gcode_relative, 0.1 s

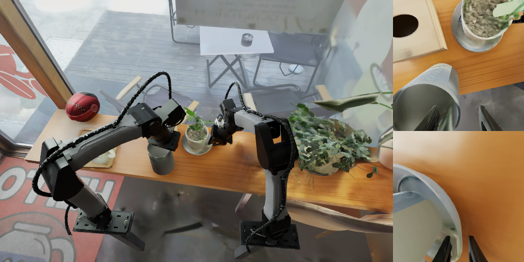R 366 -87 22, -2 47 -88, -2 -88 -47, 22. L 254 78 175, 27 -13 -95, -26 -96 5, 47. Camera -170 -44 888, 57 3 -82, 7 -100 1

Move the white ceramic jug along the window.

T1 G91 G1 X-0.2 Y-0.8 Z5.0
T2 G91 G1 X4.9 Y10.6 Z2.3 A0.4 B-1.0 C0.9 S48.2
